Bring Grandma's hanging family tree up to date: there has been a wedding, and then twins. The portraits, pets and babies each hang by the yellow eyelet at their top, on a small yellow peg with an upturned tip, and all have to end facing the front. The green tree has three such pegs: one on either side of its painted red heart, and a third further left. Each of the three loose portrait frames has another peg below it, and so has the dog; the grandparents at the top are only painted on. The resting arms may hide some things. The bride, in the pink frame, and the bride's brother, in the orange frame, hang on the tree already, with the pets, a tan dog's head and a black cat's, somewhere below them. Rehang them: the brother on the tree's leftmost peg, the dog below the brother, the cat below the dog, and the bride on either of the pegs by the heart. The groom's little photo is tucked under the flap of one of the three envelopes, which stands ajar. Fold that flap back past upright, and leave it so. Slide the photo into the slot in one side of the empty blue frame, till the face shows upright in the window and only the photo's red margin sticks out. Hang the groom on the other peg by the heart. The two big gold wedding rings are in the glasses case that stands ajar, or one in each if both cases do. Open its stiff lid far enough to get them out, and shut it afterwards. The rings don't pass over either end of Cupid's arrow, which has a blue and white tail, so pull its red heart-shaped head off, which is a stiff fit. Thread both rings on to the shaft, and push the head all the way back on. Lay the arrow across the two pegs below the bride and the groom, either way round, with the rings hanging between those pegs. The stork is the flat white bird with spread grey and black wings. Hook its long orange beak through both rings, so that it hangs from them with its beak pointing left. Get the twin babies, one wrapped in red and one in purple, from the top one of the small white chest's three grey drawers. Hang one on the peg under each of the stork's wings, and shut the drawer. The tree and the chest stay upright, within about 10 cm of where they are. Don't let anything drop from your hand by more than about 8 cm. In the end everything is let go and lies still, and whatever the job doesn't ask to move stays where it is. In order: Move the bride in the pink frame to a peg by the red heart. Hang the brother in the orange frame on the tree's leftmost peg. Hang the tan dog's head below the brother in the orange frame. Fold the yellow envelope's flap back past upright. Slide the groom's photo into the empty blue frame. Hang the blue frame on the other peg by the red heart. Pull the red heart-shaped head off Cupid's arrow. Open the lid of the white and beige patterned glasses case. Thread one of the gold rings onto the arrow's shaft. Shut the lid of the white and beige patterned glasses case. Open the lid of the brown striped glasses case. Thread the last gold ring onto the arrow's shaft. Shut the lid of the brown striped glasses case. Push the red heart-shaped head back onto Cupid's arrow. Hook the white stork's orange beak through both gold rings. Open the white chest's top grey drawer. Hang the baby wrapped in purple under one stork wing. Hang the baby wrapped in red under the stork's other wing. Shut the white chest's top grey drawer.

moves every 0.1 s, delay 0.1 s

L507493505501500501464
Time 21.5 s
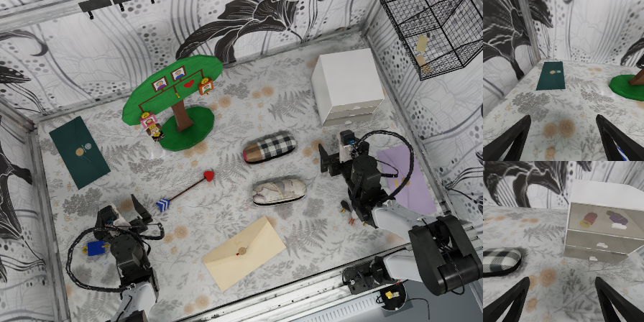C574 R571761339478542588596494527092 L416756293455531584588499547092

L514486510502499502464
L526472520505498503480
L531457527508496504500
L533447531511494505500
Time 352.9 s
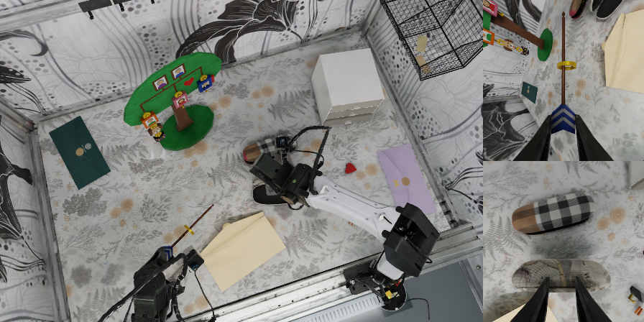C574 R530759311499593537600498508037 L456733259498571570558558443031

R501512483
R502511478
R503513477
R504515479
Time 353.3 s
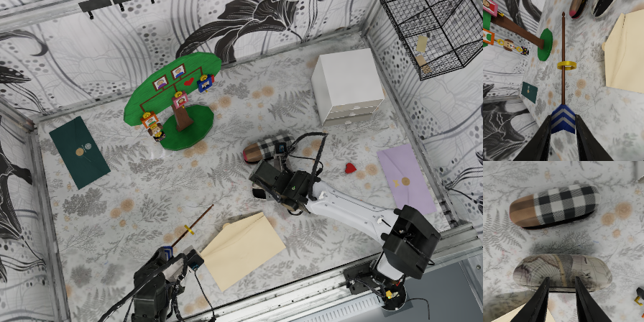C574 R530762307499593538600498509037 L456733259498571570558558443031

R504516483498503500500
R503516487499503501500
R499508492501503502500
R497507495501502502500
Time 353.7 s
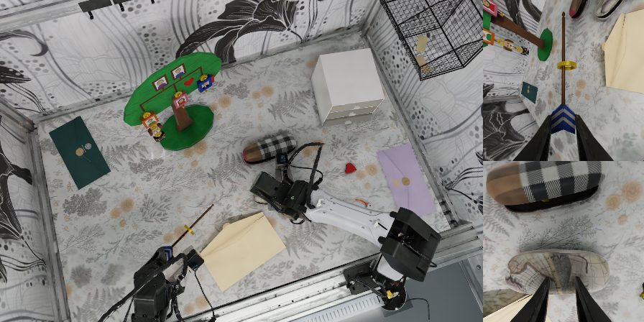C574 R532767302501594535599496509037 L456733259498571570558558443031

R496507495501502502500
R497508495
R497507496
R497508497
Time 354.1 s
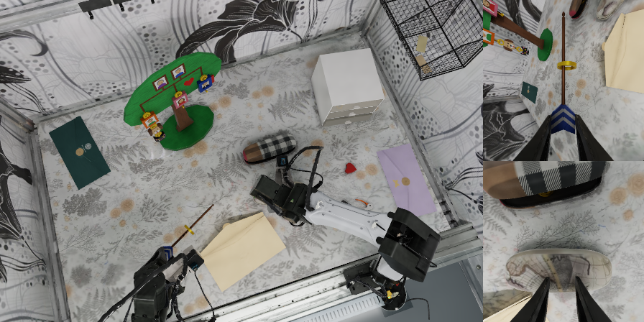C574 R532769301500594535600497508037 L456733259498571570558558443031

R498509497
R498512496
R498514496
R498514496
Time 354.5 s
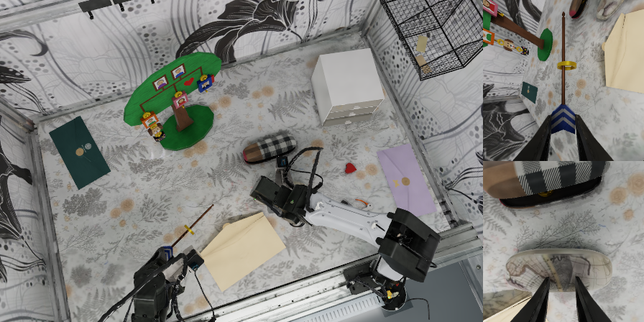C574 R532770301500593536600497508037 L456733259498571570558558443031

R498514496
R498514496
R498514496
R498514496
R498514496
R498514496
R498514496
R498507496
R498500497
R499488498
R499476499500500500500
R499467499
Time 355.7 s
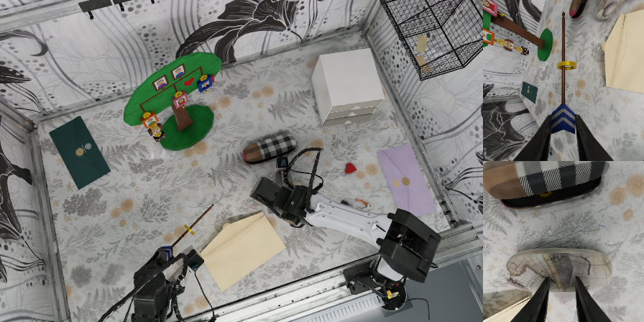C574 R532769301500593537600497508037 L456733259498571570558558443031

R499460500
R502466502503494498464
R505474503504488495464
R507482504506482492485
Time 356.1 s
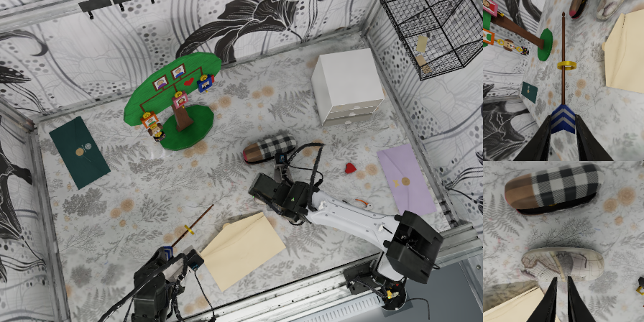C574 R531762301500593537599496511008 L456733259498571570558558443031

R507485508507478490500
R508484510509476489500
R509485512510475488500
R509486512510475488500
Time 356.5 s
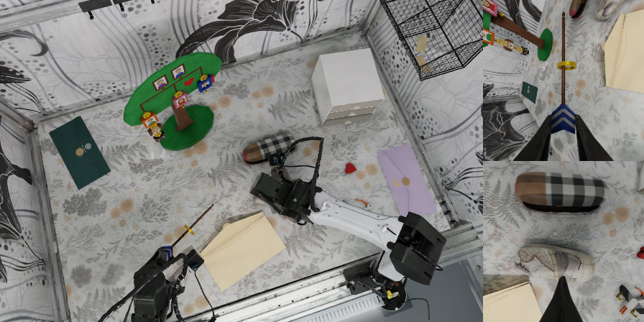C574 R532761302501592539595487528000 L456733259498571570558558443031

R507486513511475489500
R507486514511474489500
R506485514511474489500
R505485514511474489500
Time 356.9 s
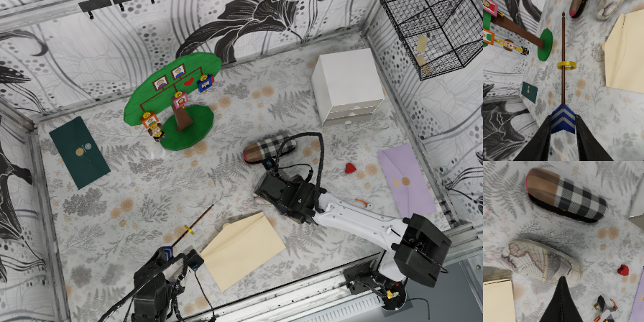C574 R535761305502590545581473552000 L456733259498571570558558443031

R504485514511474490500
R504485514511474490500
R503485514511474490500
R502484515511474490500
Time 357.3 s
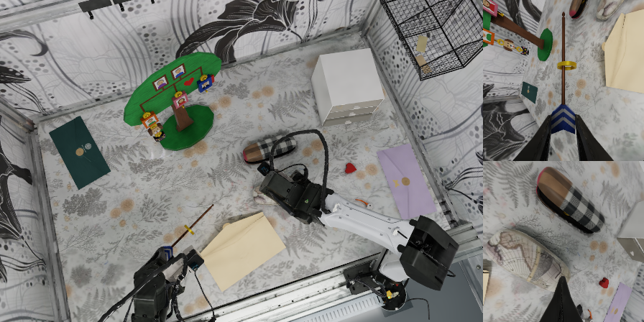C574 R538760308499587550561461569000 L456733259498571570558558443031

R502484514511474490500
R502485514511474490500
R502485513511474490500
R501485513511474490500
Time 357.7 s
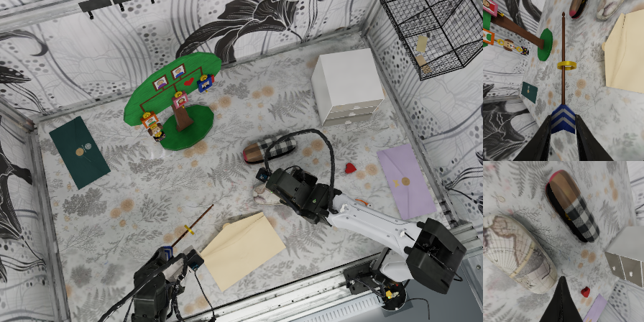C574 R540759311496584554537451579000 L456733259498571570558558443031

R501484513511474490500
R500484513511473491500
R500485512510473491500
R499485511510473491500
